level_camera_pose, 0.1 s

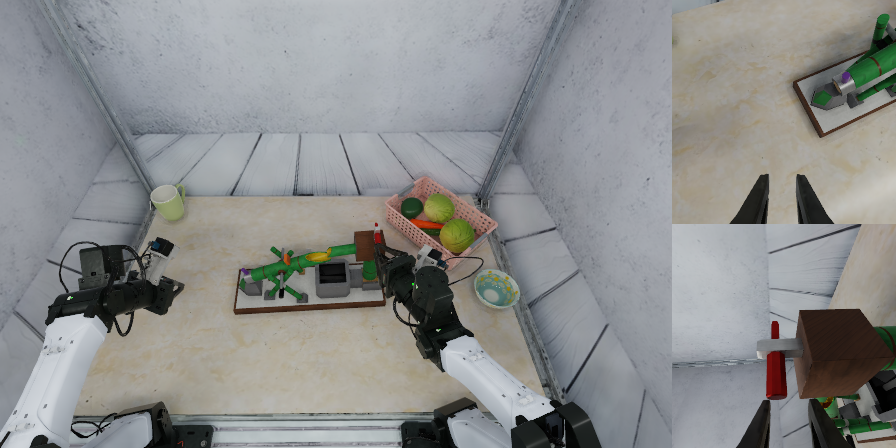R 96 644 466, -45 10 89, 4 100 -9, 27. L -367 691 407, 24 74 62, 93 0 -36, 21. Camera 881, 0 76 65, 100 0 0
R524661367455510589504600491027 L408673352524574562593500464021

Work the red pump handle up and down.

R524658369457509590503600492026 L408673352524574562593500464022
